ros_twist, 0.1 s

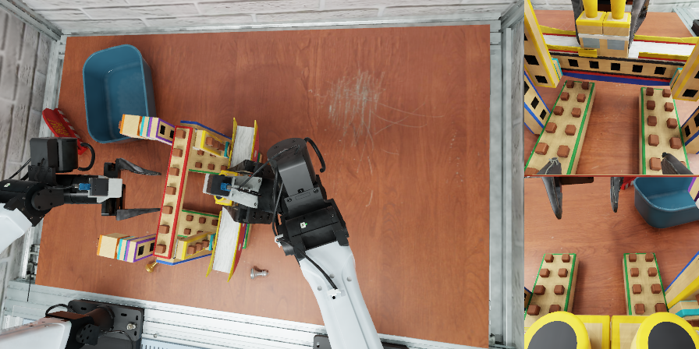R 334 -26 151, 9 86 -50, 99 -10 -1, 63. L 319 136 144, 6 -92 -38, -100 -7 0, 67. Camera 318 -181 696, 9 17 -98, 7 -98 -17

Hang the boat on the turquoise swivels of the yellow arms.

right_twist: {linear: {x: -0.004, y: 0.019, z: 0.004}, angular: {x: -0.03, y: -0.01, z: 0.13}}
right_gripper: {position: 0.023}
left_twist: {linear: {x: 0.000, y: 0.000, z: 0.000}, angular: {x: 0.00, y: 0.00, z: 0.00}}
left_gripper: {position: 0.068}
